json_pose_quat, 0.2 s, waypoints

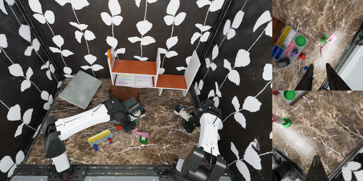R 228 -343 153, 29 29 -91, 71 -70 0, 0. L 208 -46 170, 13 -28 -95, -87 -49 3, 34. Camera -131 -64 882, 65 -1 -76, 0 -100 2
{"right": {"position": [0.228, -0.343, 0.153], "rotation": [0.082, -0.902, -0.376, -0.197], "gripper": 0.000}, "left": {"position": [0.208, -0.046, 0.170], "rotation": [0.092, 0.855, -0.494, 0.128], "gripper": 0.034}}

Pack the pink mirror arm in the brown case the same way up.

{"left": {"position": [0.203, -0.046, 0.156], "rotation": [0.053, 0.867, -0.487, 0.091], "gripper": 0.033}}
